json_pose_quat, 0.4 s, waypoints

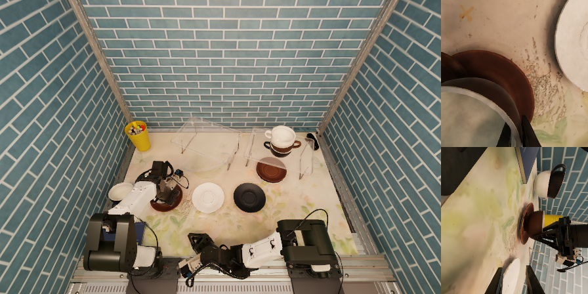R 95 165 74, 57 72 -40, 25 32 91, 27. L 271 267 65, 26 -16 -95, -50 -87 0, 11. Camera -132 57 892, 65 -1 -76, -1 -100 0
{"right": {"position": [0.095, 0.165, 0.074], "rotation": [0.181, 0.273, 0.792, 0.515], "gripper": 0.027}, "left": {"position": [0.271, 0.267, 0.065], "rotation": [0.042, 0.955, -0.255, 0.149], "gripper": 0.011}}

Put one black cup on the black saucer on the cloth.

{"right": {"gripper": 0.028}, "left": {"position": [0.272, 0.267, 0.068], "rotation": [0.041, 0.954, -0.255, 0.149], "gripper": 0.026}}
